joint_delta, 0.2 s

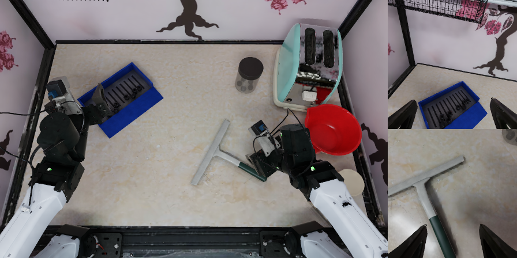R joints 15 61 34 -29 -13 -18, 255 -202 104, 48 35 -81, 58 -81 0, 65. L joints -10 61 37 13 -15 -10, 369 279 267, 98 9 -18, 11 -98 14, 93. Camera -1 -4 875, 40 -1 -92, -1 -100 0

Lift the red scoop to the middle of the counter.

R435523567391617707501
